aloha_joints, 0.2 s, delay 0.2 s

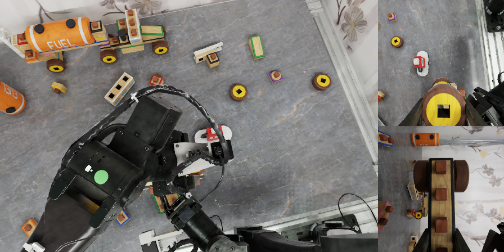R joints 78 102 30 73 47 -91, 203 57 173, 86 52 0, 0 0 100, 31. L joints -46 97 96 -66 23 46, 228 -14 237, -1 -52 -85, -100 8 -4, 51. Camera 162 7 759, 26 -6 -96, -22 -98 0
[-0.798, 1.685, 1.681, -1.160, 0.395, 0.798, 0.55, 1.357, 1.778, 0.522, 1.271, 0.817, -1.586, 0.33]

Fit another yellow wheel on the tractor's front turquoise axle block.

[-0.799, 1.699, 1.644, -1.126, 0.380, 0.780, 0.11, 1.357, 1.778, 0.522, 1.271, 0.817, -1.586, 0.00]
